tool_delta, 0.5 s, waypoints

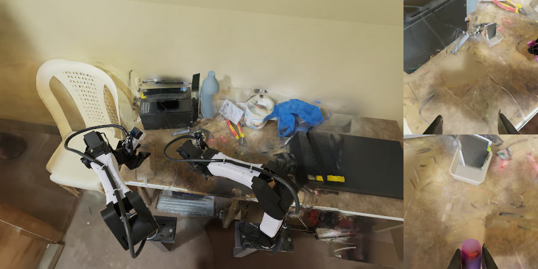R 13 893 437, 1 83 56, 99 -7 8, 18. L -214 797 424, 53 62 57, 74 -2 -67, 52. Camera 970, 2 85 53, 100 -2 0

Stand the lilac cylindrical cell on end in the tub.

R552490476488551514496 L500500500500500500499
